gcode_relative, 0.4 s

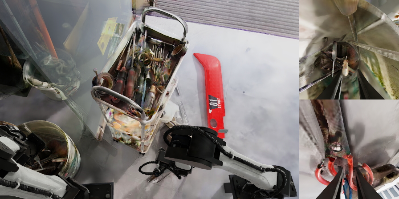R 142 -57 26, 27 -3 -96, 86 46 23, 28. L 191 500 213, 32 12 -94, 70 -70 16, 34. Camera 0 106 1044, 41 -6 -91, -6 -100 4

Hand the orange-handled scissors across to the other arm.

T1 G91 G1 X0.2 Y0.3 Z-0.5
T2 G91 G1 X0.0 Y0.0 Z0.0 A0.0 B0.0 C0.0 S37.0
